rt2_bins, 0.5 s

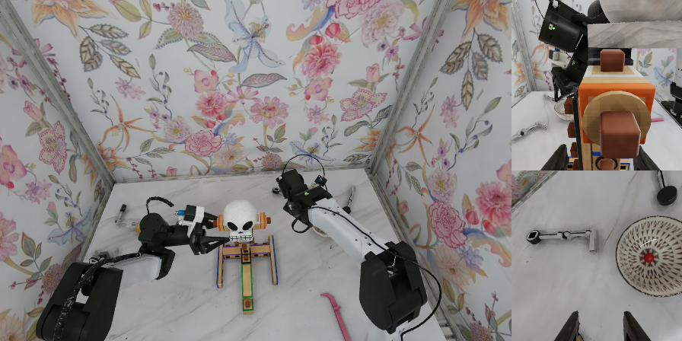R 443 -198 146, 53 -23 -82, -61 -77 -18, 36. L 339 47 223, 0 -100 5, -100 0 0, 54. Camera -60 -28 866, 70 -3 -72, -6 -100 -2

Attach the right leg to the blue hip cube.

0 172 124 96 125 154 129 159 128 128 128 128 128 128 109
